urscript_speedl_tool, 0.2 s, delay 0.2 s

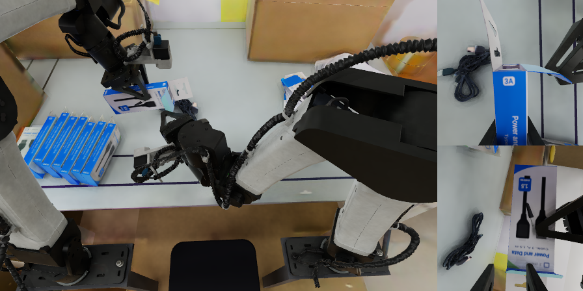R -107 432 353, -56 18 81, -21 -97 6, 32. L -162 400 410, 42 91 -2, 4 -4 -100, 22. Camera 554, 2 83 55, 100 -2 0

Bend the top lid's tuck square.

speedl(in_tool([-0.027, -0.001, -0.003, 0.01, 0.00, 0.02]), a=5) # right
rq_move(172) # right
speedl(in_tool([0.000, 0.000, 0.000, 0.00, 0.00, 0.00]), a=5) # left
rq_move(203) # left
